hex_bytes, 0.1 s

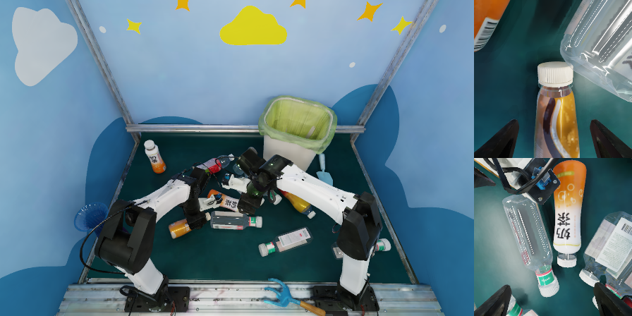R 39 717 392, -30 95 9, 32 1 95, 80. L -150 820 369, 0 100 1, 47 1 -88, 71. Camera 862, 1 77 64, 100 -1 0

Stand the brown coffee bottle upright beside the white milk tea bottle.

8008008008048068001ED7FD80480A800800800362
